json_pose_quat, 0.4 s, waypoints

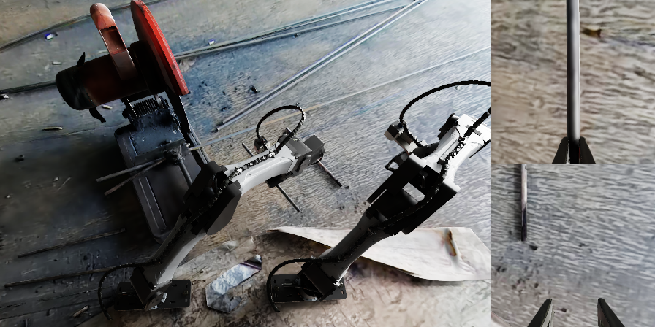R 308 -491 128, 36 24 -90, 53 -85 -2, 38. L 332 -131 47, 36 23 -90, 53 -85 -1, 10. Camera -101 -32 842, 52 -3 -86, -5 -100 0
{"right": {"position": [0.308, -0.491, 0.128], "rotation": [0.071, -0.938, -0.265, -0.209], "gripper": 0.038}, "left": {"position": [0.332, -0.131, 0.047], "rotation": [0.064, -0.938, -0.269, -0.210], "gripper": 0.010}}

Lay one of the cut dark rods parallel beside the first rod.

{"right": {"rotation": [0.071, -0.938, -0.265, -0.210]}, "left": {"position": [0.331, -0.130, 0.032], "rotation": [0.063, -0.939, -0.267, -0.209], "gripper": 0.000}}
